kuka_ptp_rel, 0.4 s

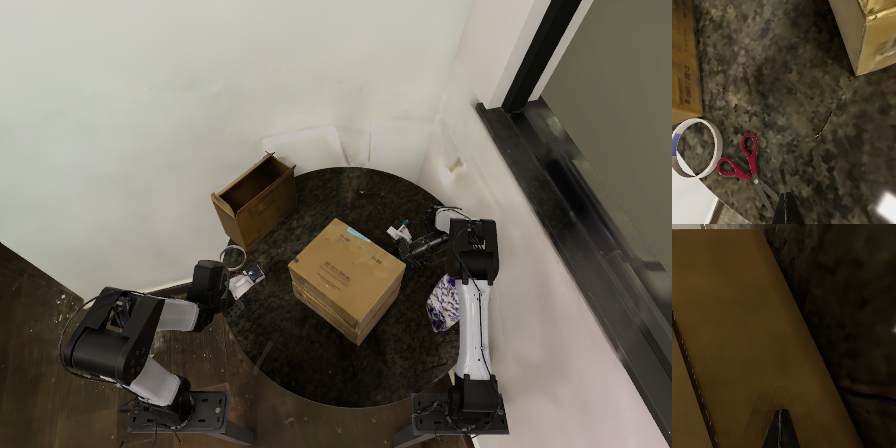R joints -1 155 108 -70 -56 -24, 393 -178 64, -24 84 -49, -2 -51 -86, 0. L joints -13 93 21 19 12 40, 297 209 105, 53 -33 -78, -76 -60 -27, 0. Camera -116 -15 1114, 53 -2 -85, 0 -100 2

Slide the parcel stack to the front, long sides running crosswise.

R: PTP_REL {A1 0.57, A2 0.46, A3 1.02, A4 0.22, A5 -0.26, A6 0.90}
L: PTP_REL {A1 2.38, A2 17.41, A3 8.25, A4 11.17, A5 15.57, A6 -6.46}
